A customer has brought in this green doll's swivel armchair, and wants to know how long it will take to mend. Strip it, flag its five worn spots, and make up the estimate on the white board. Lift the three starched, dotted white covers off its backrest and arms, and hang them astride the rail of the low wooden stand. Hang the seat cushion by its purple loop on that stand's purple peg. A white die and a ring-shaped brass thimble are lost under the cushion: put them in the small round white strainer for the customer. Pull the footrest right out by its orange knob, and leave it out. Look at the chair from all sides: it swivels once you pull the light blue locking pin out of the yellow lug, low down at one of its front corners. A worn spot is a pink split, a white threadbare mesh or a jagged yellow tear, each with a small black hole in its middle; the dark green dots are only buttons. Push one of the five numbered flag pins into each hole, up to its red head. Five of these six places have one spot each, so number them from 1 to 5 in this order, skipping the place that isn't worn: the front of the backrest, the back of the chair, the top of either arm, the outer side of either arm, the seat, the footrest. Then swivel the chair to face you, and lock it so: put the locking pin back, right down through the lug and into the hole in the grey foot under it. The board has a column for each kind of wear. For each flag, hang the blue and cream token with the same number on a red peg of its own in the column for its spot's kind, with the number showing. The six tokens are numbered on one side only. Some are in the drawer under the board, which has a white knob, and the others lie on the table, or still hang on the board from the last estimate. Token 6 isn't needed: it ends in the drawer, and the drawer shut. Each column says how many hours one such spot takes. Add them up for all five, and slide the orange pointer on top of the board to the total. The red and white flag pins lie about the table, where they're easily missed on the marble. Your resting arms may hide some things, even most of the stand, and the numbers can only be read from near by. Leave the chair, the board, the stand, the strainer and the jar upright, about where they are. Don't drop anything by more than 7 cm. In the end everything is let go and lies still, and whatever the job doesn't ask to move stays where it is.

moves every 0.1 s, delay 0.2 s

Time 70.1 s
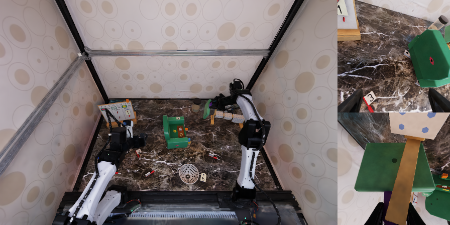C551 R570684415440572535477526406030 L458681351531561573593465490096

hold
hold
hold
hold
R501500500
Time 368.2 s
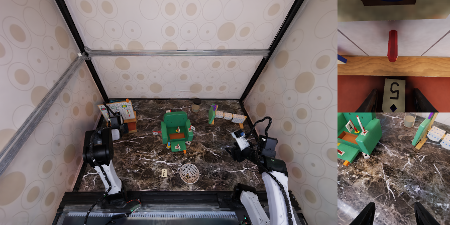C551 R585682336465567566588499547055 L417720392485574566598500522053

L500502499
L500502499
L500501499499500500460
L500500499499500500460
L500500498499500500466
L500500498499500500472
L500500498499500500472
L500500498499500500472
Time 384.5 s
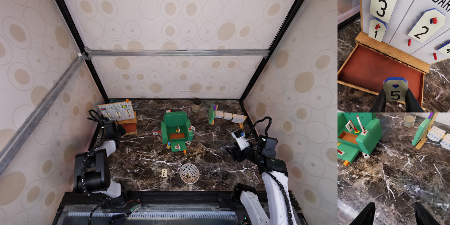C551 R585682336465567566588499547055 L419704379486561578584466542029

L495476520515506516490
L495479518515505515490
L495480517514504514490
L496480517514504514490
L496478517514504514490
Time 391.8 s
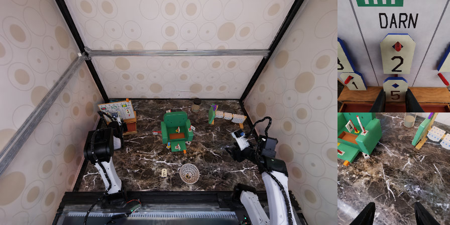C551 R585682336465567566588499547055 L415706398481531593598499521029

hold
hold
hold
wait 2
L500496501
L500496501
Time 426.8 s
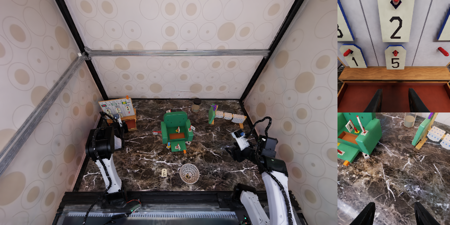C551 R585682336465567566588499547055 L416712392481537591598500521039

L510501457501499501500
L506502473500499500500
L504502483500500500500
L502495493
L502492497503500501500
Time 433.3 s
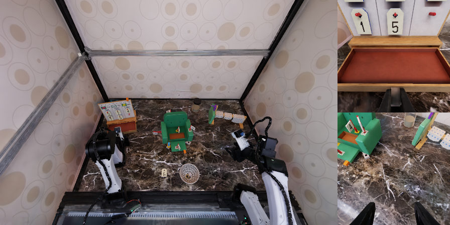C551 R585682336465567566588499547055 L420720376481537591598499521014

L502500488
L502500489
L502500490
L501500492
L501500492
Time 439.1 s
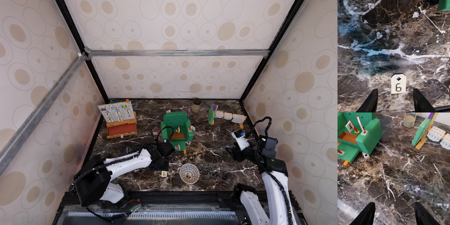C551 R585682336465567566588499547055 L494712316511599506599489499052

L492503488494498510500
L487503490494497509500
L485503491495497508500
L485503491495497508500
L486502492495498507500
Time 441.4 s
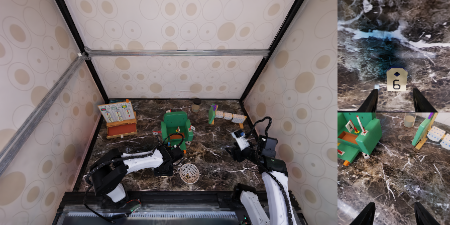C551 R585682336465567566588499547055 L494718312499600498600501501052

L502511501
L502511501
L501510501
L502507501
L502504501
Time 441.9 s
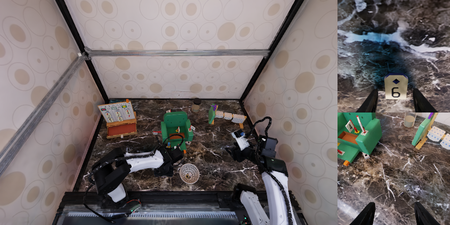C551 R585682336465567566588499547055 L494721312500600498600500501052

L502504501
L501504500
L501503500
L500503500
L500502500
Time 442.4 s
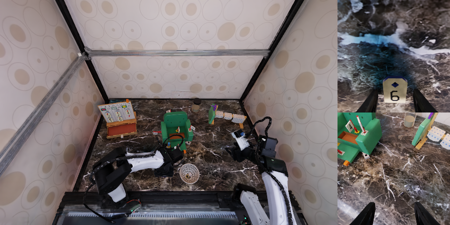C551 R585682336465567566588499547055 L495722312501600499600500501052

L500502500
L500501500500500500460
L500500500500500500460
L500500500500500500467
L500501500500500500472
L500500500500500500472
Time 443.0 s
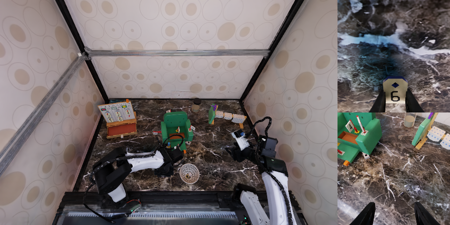C551 R585682336465567566588499547055 L495722312501600499600499501029

L500500500500500500472
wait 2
L496494497499502502490
L491488494498505504490
L485475505499513502490
L481462517501522499490
L473463538506531495490
L467472551510537493490
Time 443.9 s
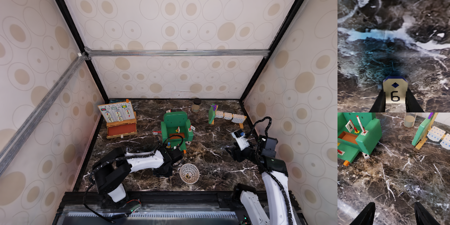C551 R585682336465567566588499547055 L491719313497600496600502494029

L457484553511541496490
L453490552511542499490
L452492552512543501490
L453490554513543501490
L454489556514543503490
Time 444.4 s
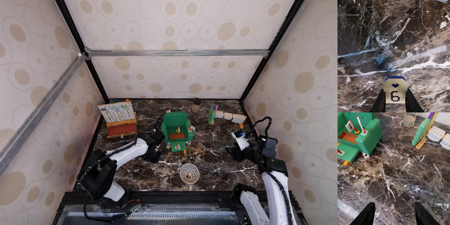C551 R585682336465567566588499547055 L473712333504600504592498461029

L455488558514543505490
L457488562515542507490
L455488563514541508490
L453488562513540510490
L452488562513539512490
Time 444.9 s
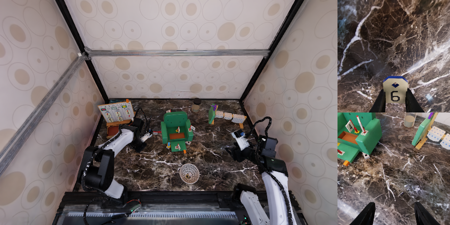C551 R585682336465567566588499547055 L451711352502599513569508428029

L453488560512537514490
L454488557511535515490
L457488554509531514490
L460488552509527513490
L470496548508519510490
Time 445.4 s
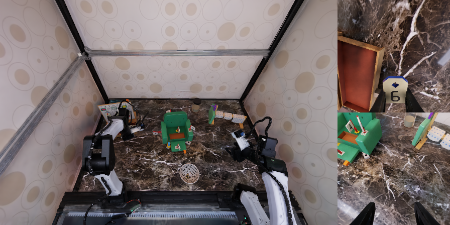C551 R585682336465567566588499547055 L432710372495597522536523410029

L480504543508512507490
L489513534506507503490
L494517527505504501490
L496512520504502500490
L497507516504502500490
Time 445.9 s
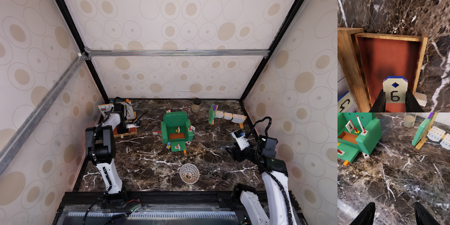C551 R585682336465567566588499547055 L424716384492596526522527406029

L498500512505502500490
L498498510504501500490
L498498509504501500490
L499498507503501500490
L499498507
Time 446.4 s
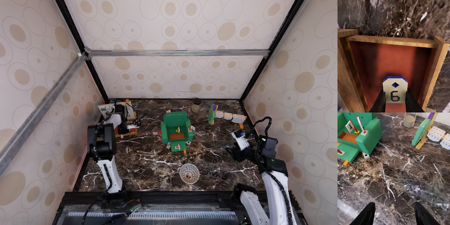C551 R585682336465567566588499547055 L423719386491596526521528406029

L499498506
L499499505
L499499505
L499499505
L499499503
L500500502
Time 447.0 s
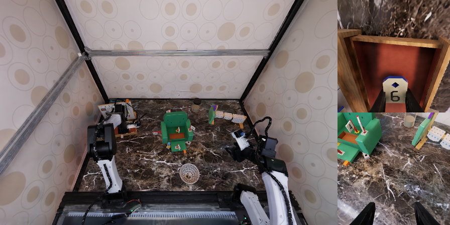C551 R585682336465567566588499547055 L423718387491596528521529407029

hold
hold
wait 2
L501499500500500499514
L501499501500500499511
L500499500500500499510
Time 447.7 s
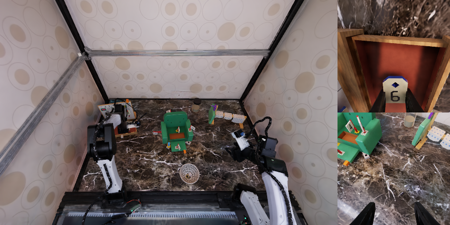C551 R585682336465567566588499547055 L423718387491595529520530407029

hold
hold
hold
hold
hold
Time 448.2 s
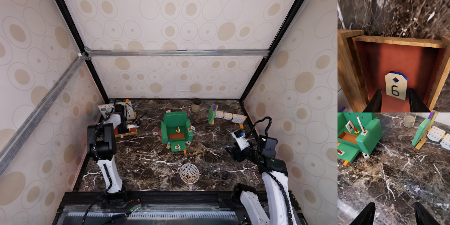C551 R585682336465567566588499547055 L423718387492595529521530407040

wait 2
L501496497498500500500
L501493493497500500500
L502482491498499500500
L502473489500497500500
L503461487508490498500
L503450486517483496500
L502458483525472492500
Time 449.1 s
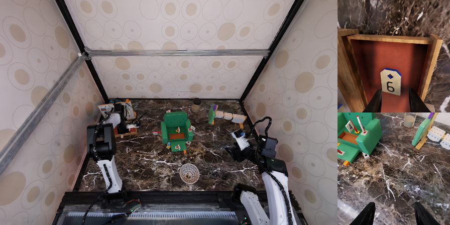C551 R585682336465567566588499547055 L423715384493596526522527406040

L501472483529464487500
L500486484530460483500
L498489486531459480500
L496486491534460478500
L495483495537461477500
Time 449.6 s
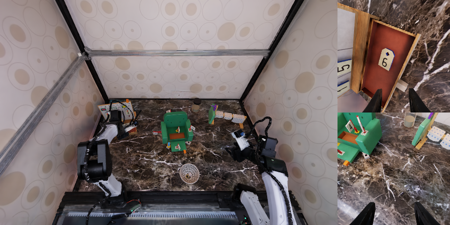C551 R585682336465567566588499547055 L425709372490588546558542430040

L495485501537464477500
L495487503536467476500
L494489507531473479500
L493489508527477482500
L494487510524483486500
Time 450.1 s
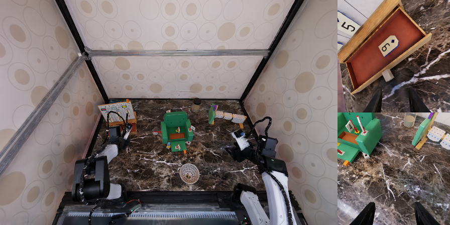C551 R585682336465567566588499547055 L425713364487575565589538474040

L495489509521486489500
L496492507517489490500
L497495506515490491500
L497495505513491492500
L497496504513492493500
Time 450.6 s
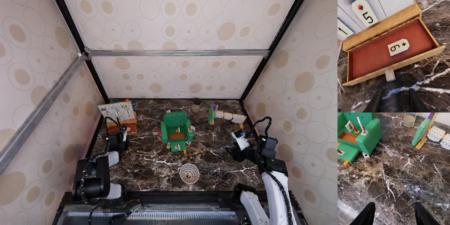C551 R585682336465566566588499547055 L424714365485565575596528495040

L497496502511493494500
L497496501509494495500
L497496501507495497500
L498496500506496498500
L498498499505497499500
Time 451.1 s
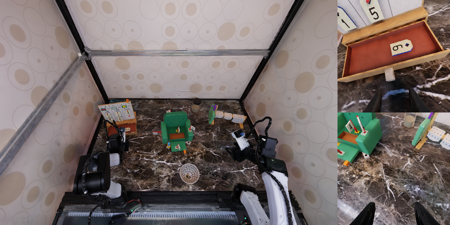C551 R585682336465566566588499547055 L423716365485561578598521503040

L498498498504497499500
L498496499504498500500
L498495499504498500500
L498494500505498500500
L498493501505497500500
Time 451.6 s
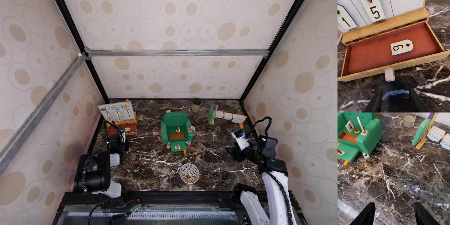C551 R585682336465566566588499547055 L423716365484561578598520504040

L498491503507497498500
L497490504509496497500
L497492504510494496500
L497495503510494494500
L497495503510493493500
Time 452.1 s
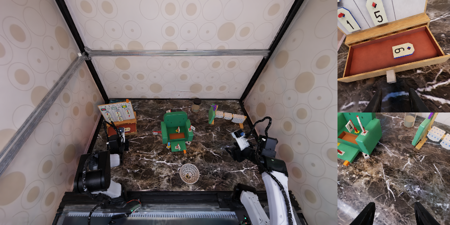C551 R585682336465566566588499547055 L423715366484557580598518507040

L497494503511494494500
L497493503511494494500
L497494502511494494500
L497493503511494494500
L497493503511494494500
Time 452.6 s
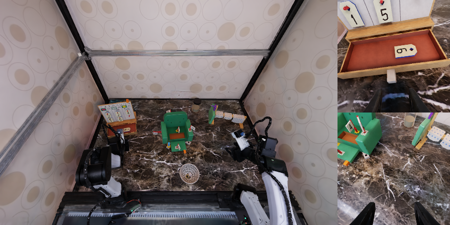C551 R585682336465566566588499547055 L423718366483554583599510514040

L497494502510494494500
L497495501509495494500
L497498499507496496500
L497500497504497498500
L499498498503498499500
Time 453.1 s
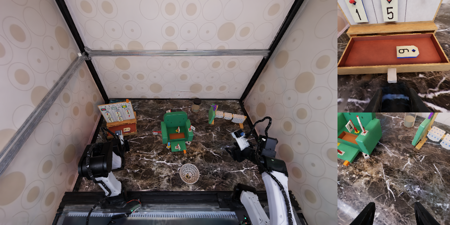C551 R585682336465566566588499547055 L423719366483550585598502519040

L499495499504498500500
L499494500504498500500
L499495499503498500500
L499495499
L499495499
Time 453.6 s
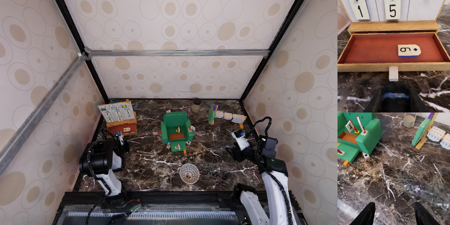C551 R585682336465566566588499547055 L422720365482549585598500520040

L499495499
L499495500
L498495501
L499496501
L499497501
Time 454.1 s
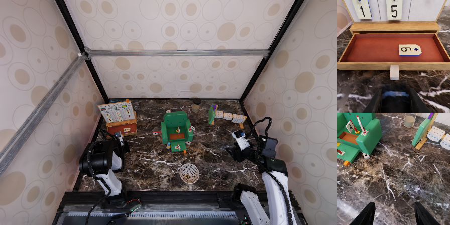C551 R585682336465566566588499547055 L422720365481549585598500521040

L500497501
L500498501
hold
hold
hold
